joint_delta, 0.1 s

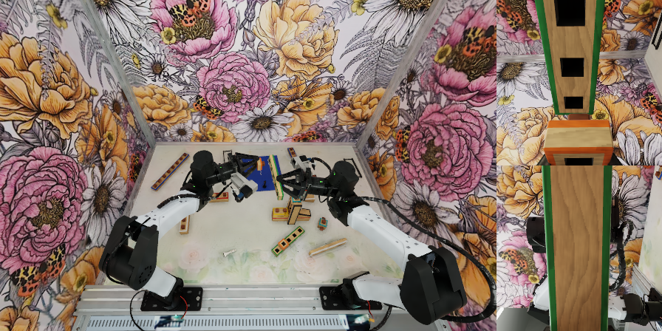R joints 19 73 46 27 -63 88, 275 -52 307, 14 99 0, 4 -1 -100, 31. L joints -23 88 56 33 44 91, 360 21 305, 38 -93 2, 4 -1 -100, 30. Camera -124 54 866, 64 -1 -77, -1 -100 1

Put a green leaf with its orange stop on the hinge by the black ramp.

R500500500500500500469 L487508512499478497470
